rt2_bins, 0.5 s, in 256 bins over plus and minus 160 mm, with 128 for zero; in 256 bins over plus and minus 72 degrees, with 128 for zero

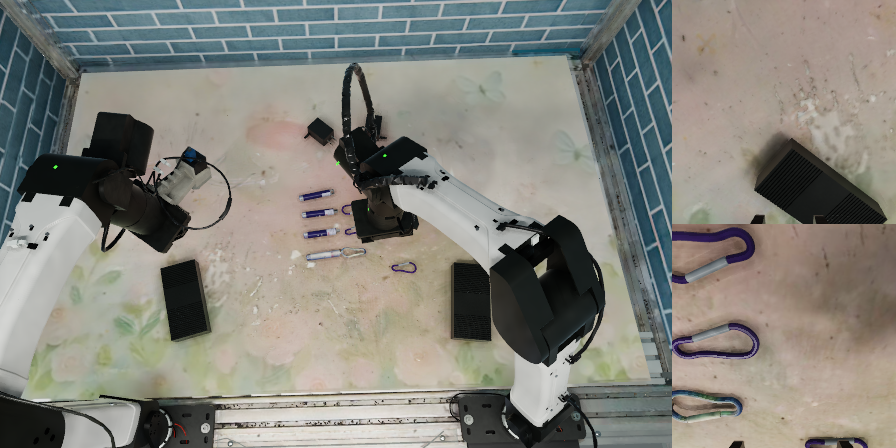R 317 -91 54, -2 -2 -100, 13 -99 2, 40. L 302 245 157, 14 -9 -99, -60 -80 -1, 21. Camera 52 -13 828, 35 0 -94, -3 -100 -2

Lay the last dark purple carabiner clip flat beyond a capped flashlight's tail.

0 95 96 123 130 125 200 143 128 128 128 128 128 128 200
